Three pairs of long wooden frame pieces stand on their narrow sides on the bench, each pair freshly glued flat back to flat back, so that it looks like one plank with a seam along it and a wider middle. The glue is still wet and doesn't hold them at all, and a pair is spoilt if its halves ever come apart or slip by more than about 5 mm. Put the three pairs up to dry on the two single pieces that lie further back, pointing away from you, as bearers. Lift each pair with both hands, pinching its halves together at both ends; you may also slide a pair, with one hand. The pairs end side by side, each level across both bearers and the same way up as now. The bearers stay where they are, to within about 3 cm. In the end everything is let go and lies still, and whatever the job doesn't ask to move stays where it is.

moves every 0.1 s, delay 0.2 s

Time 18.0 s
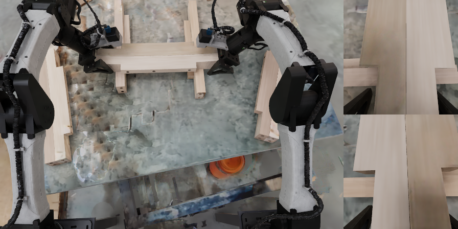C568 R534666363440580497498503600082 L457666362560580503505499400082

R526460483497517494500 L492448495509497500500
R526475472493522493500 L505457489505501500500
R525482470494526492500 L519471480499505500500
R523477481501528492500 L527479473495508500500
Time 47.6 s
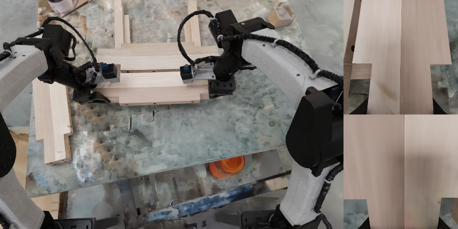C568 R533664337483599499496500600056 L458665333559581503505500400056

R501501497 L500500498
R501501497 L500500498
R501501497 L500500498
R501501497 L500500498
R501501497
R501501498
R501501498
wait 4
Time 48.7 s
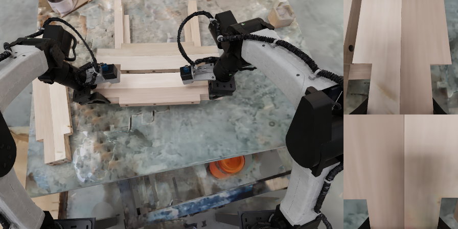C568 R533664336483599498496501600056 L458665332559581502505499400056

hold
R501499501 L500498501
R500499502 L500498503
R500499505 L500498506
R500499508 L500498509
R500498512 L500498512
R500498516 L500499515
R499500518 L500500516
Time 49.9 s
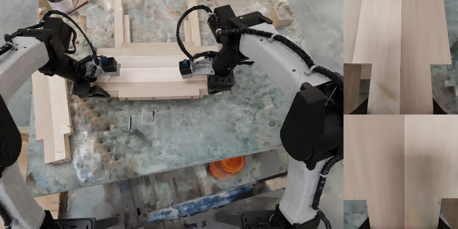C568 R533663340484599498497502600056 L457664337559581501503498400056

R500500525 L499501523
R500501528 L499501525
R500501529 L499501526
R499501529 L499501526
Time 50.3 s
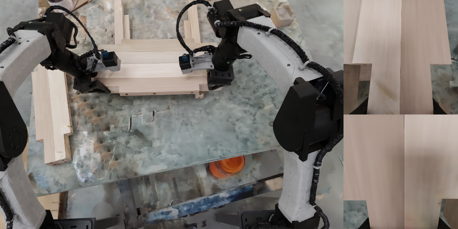C568 R533663344485599497497503600056 L457664341559581499503497400056

R499502528 L499501525
R499502527 L499501524
R499502524 L499502522
R500503518 L499502516
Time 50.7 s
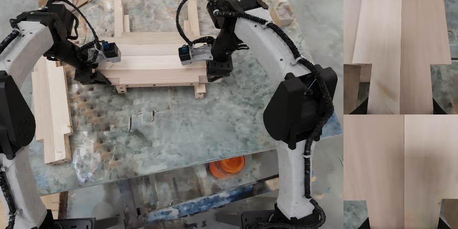C568 R533663352485599497497502600056 L457664349559581500504498400056

R500504515 L499503513
R500505514 L499504512
R500505514 L499504512
R500509511 L500508509
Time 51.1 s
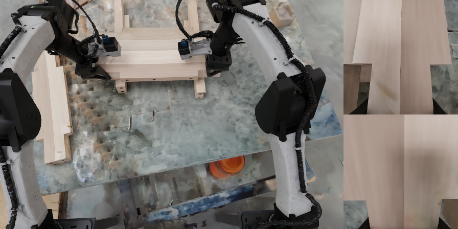C568 R532662356485599497497502600056 L457664352559580500504497400056

R501511507 L500510506
R501511506 L500510505
R501511506 L500511505
R502505506 L501509505
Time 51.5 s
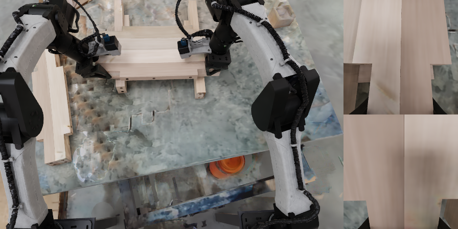C568 R532665357485599496496503600055 L456666353559581499504497400056

R502505506 L501509504
R502505506 L501509503
R502505507 L501509503
R502505506 L501508503
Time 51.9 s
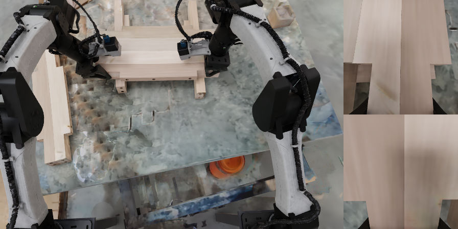C568 R532665357485599497497503600056 L456666354559581500503497400056

R502505506 L501508503
R502505506 L501508503
R502505506 L500507502
R502505506 L500507502
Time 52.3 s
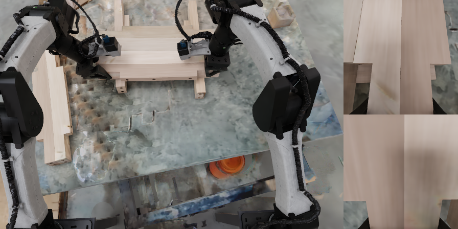C568 R532665357485599497497503600056 L457666354560580500504497400056

R502505506 L500507503
R502505506 L500507502
R502505506 L500507502
R501505506501500501528 L500507502501499502528
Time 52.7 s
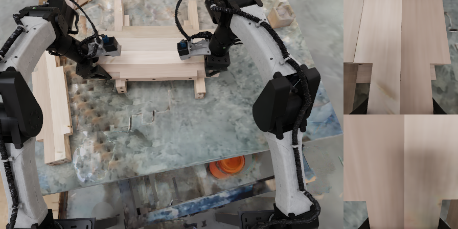C568 R532665357485599497497502600056 L457666354561579500504498400056

R501505506501500501528 L500507502501499502528
R501504506502500502520 L497509502501499505519
R500504506 L491513498499500510500
R499502505 L488512497499500511500
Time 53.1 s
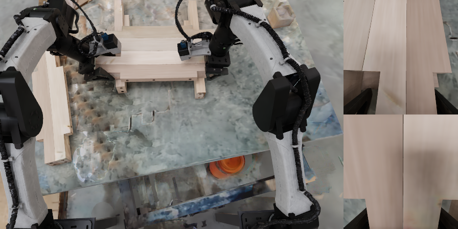C568 R532666357486599497496502600082 L460665355567575503505499400082

R498496506502500503500 L487511498499500511500
R499491503503500502500 L484506497499500511500
R500488500503501502500 L483500497499500510500
R504480500505501502500 L481487496499500508500
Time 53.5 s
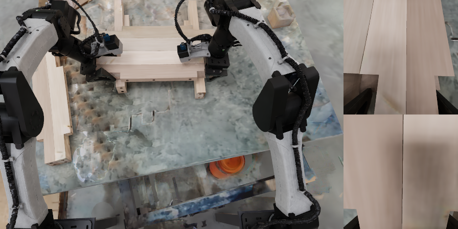C568 R532668357486599497495502600082 L460666355566575502505499400082

R508470499506502502500 L477474496499500507500
R511456502509502503500 L475461497500501506500
R513447505511502503500 L470455496501501506500
R515447504512502502500 L467463485498494507500
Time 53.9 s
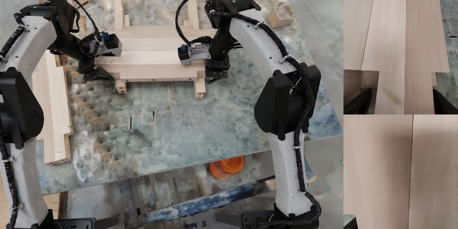C568 R534667356485599498496501600082 L458661356564577503505500400082

R515451501511502501500 L466474473495488508500
R503460492506499503500 L469485465494482509500
R491466486503496504500 L471489470497478510500
R479475479498493505500 L472495479500475511500
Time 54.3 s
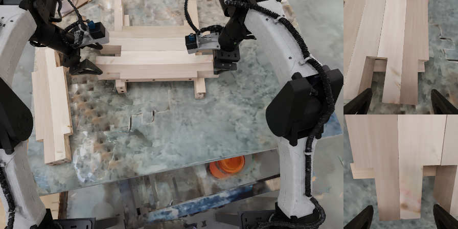C568 R537656358483598507497493600082 L452651351562578505511498401082

R470480472494491507500 L472500485502473511500
R461481467493489508500 L471503488501471511500
R457484464492488509500 L470503489501470511500
R457490463491489508500 L470502491501470511500
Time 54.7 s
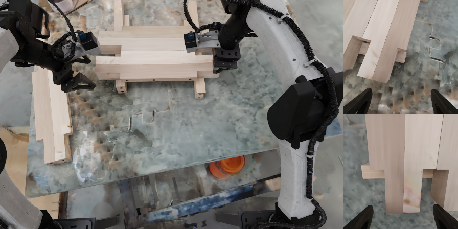C568 R531651354478597505491493599082 L447649337555582514534493406082

R458491463491489508500 L470502490501470511500
R470492471493493507500 L474502497502477510500
R469494471493493507500 L474502497501477510500
R468496469493493507500 L474503495501477510500
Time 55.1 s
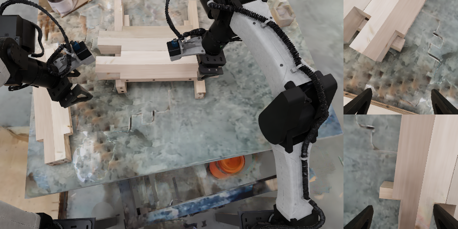C568 R520651347473596498481497598082 L444649330547585523554493416082

R472496471494493506500 L475504494500480509500
R466496469495492507500 L475502491500478509500
R463493470497492509500 L474501491500477509500
R469491476498494508500 L476503492500479509500
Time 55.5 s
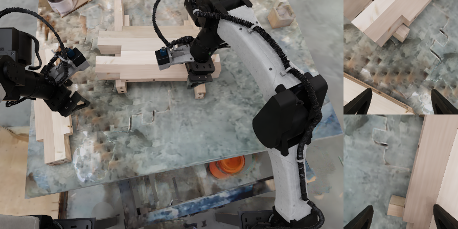C568 R512652341469595490475502597082 L441650325540587529568493427082

R465488475499494510500 L476502492500478509500
R462484476500494511500 L475502491500477509500
R468485478500495510500 L477503492500480509500
R464485476499494510500 L476502490499478509500
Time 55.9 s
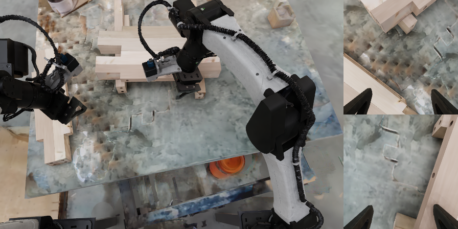C568 R503655334466593484467504594082 L438651319532589532580493441082

R462485474499494510500 L475502489499477509500
R468485478499496509500 L476503491499480509500
R465488475498495509500 L476503488499479509500
R464491473496495510500 L476504486498477509500
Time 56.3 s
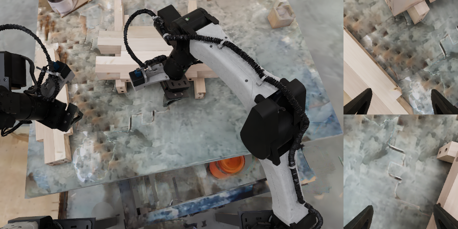C568 R493656328462590481460502591082 L434651313524591534590493456082

R470491478496497509500 L478504487498480508500
R467495475495496508500 L477503486498478508500
R464499473494496508500 L477505482496477508500
R469501477494497507500 L478506483496480508500
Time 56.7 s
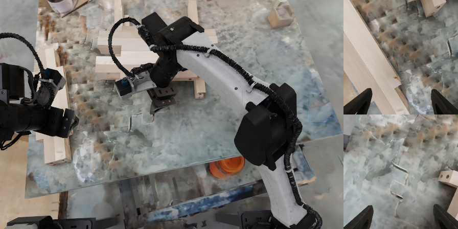C568 R483655321457587477452500588082 L431652308516592536597494475082

R466506475493496507500 L478506481495479508500
R467512477493496506500 L478507480495479508500
R469513479493497505500 L478507479495480508500
R474512482494498504500 L478508479494480508500
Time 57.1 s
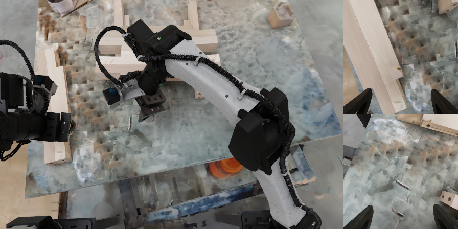C568 R474656315454584472447499585082 L428654303509593535600493493082

R479508487495499504500 L478508480494481507500
R483506491495500504500 L479509481494482507500
R486507492495501503500 L479508483495484508500
R489506492495501502500 L481508486496487508500
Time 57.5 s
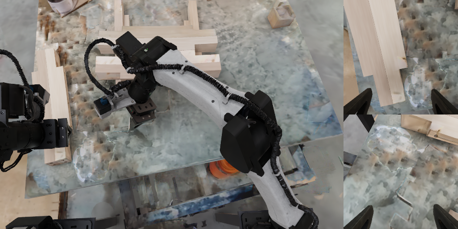C568 R469659312453583469444500583082 L427655298505594533600493506082

R491503492496501502500 L481508489497489508500
R492502492495501501500 L482508490497491508500
R494502492495501501500 L482508492497491508500
R494503491495501501500 L482507494498492508500
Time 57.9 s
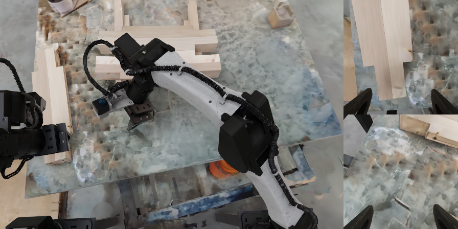C568 R468660312452582469444498583082 L426658294502596530598493516082

R494502492495501501500 L482505496499493508500
R496503493496501500500 L483502498500494508500
R498503494497501499500 L483499501500495509500
R500503497 L483499502500495509500
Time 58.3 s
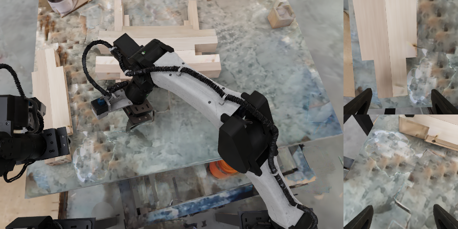C568 R466660310451581467444500583082 L426660292502596527598493520082

R501502499 L483499502500496509500
R501502500 L483499502500496509500
L485499502500497508500
L488499502500498506500
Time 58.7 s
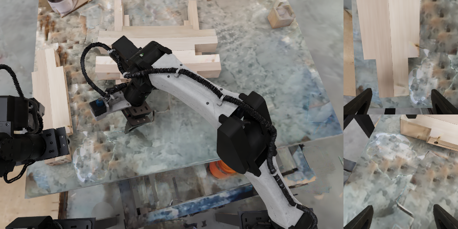C568 R466661310451580466445502583082 L425660292500596527598494521082

L491499503500498504500
L495499503
L498499503
L500499503
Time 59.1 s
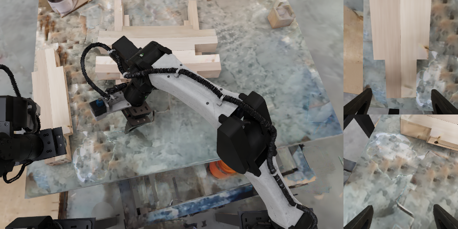C568 R466661309451580466445502583082 L422660291494596527597500524082

L501498503
L501498503
L501498503
L501498503
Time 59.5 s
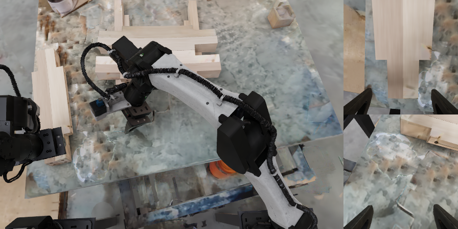C568 R466661309451580466445502583082 L421661291493596526597501524082

L501498503
L501498502
L501499501
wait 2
L502506499
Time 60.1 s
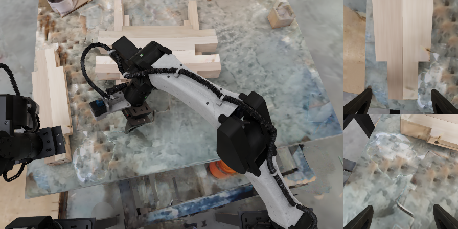C568 R466661309451580466445502583082 L421660292493596527597500524082

L502513498
L502524497
L502534494
L503535492
L502530495
L502524498
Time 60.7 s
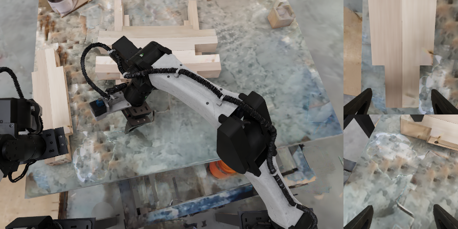C568 R466661309451580466445502583082 L421665292493596528597500524082

L502522497
L502521496
L502519494
L502517493
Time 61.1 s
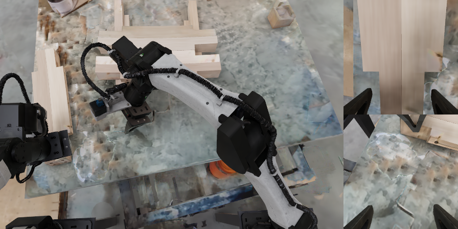C568 R466661309451580466445502583082 L421671293493596528597500524082

L503517492
L503518492
L502519491
L502516491
